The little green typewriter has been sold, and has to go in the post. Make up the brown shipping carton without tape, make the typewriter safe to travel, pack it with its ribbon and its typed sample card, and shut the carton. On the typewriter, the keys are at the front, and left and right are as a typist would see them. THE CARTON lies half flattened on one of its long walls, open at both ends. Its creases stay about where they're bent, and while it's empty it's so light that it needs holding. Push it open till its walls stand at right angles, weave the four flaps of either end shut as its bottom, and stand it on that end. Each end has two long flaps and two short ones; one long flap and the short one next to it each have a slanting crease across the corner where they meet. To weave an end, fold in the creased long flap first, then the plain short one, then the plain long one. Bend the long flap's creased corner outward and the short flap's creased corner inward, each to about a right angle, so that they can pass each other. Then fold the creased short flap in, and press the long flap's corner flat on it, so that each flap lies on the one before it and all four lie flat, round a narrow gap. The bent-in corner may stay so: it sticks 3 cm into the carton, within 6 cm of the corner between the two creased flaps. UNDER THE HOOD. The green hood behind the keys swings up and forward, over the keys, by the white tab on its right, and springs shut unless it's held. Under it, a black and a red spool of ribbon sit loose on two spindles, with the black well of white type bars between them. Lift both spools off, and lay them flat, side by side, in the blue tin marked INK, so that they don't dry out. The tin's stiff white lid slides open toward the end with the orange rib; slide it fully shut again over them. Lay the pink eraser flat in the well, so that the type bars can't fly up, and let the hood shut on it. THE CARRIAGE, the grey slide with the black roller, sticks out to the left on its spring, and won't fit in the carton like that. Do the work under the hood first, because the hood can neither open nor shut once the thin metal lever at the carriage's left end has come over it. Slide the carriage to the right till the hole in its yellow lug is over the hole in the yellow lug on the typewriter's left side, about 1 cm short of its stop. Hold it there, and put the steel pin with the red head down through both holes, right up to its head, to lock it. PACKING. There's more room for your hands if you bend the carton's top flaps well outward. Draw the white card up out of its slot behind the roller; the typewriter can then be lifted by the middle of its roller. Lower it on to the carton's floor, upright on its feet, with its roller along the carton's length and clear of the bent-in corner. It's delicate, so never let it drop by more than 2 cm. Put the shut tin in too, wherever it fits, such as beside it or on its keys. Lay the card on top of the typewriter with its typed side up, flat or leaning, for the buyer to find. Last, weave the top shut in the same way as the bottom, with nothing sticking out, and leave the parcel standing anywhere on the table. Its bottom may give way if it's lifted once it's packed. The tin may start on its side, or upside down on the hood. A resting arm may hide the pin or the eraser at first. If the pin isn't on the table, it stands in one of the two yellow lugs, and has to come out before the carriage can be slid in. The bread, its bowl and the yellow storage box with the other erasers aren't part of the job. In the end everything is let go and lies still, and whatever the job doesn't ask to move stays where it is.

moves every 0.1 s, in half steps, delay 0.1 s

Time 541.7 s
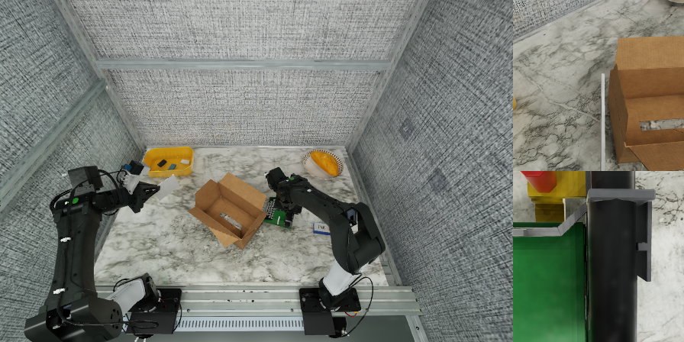C551 R538699360519594530596489473037 L422650351556551565576500435002

R505514514
R510512510500500500500
R513516507
R511516506497502500500
R513518505
